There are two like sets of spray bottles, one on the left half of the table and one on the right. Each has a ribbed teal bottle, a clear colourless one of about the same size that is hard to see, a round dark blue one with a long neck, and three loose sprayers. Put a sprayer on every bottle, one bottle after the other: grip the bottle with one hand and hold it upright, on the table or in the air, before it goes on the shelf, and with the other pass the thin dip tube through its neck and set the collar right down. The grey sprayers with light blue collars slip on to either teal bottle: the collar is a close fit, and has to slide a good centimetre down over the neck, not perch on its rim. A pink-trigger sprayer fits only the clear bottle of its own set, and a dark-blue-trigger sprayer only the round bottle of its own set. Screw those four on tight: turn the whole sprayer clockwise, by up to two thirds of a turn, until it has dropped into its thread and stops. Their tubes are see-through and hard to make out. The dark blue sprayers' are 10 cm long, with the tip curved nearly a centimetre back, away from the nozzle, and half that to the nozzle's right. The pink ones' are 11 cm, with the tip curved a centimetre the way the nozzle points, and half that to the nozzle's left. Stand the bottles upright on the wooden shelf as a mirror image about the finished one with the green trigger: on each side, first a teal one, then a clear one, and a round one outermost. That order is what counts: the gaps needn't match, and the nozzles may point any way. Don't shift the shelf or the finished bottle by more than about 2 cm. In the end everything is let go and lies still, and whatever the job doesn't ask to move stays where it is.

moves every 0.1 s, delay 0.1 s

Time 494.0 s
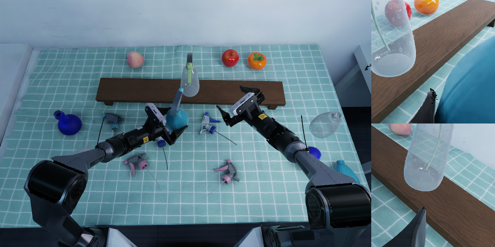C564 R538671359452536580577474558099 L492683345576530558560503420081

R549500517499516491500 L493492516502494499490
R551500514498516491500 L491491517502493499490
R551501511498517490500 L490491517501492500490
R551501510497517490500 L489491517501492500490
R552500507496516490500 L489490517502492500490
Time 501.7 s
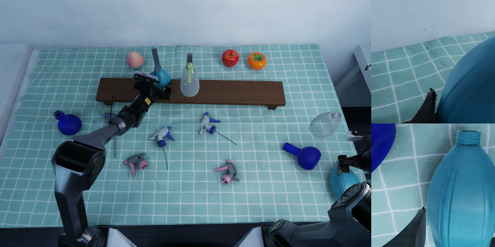C564 R637686297514598490599485493099 L474683388534528590594499465081

L500503498
L500503499
L500503499
L500503499
L500503499
L500503499
L500503499
L500502499
L500502499
L500502499
L500502499
L500502499
L500502499
L500502499
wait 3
L500502500499500501519
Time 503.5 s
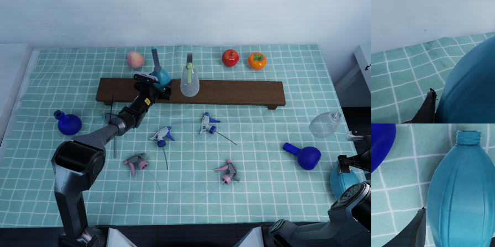C564 R637686297514598490599485493099 L474683387534527590594499465081

L499502500499500501519
L500501500499500500516
L501494502
L502489504504501499500
L502489504504501499500
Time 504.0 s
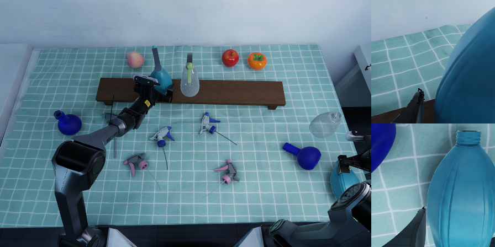C564 R637686297514598490599485493099 L473687386533532589594499465098

L502489503503501499500
L502490503503500499500
L501493502
L498493496
L495493489
L491487478
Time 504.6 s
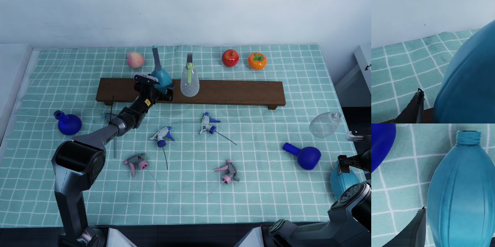C564 R637686297514598490599485493099 L474685386534529589594500465098

L487482469
L489486476
L485485476498498501460
L480485473495497502460
L481490477495497502465
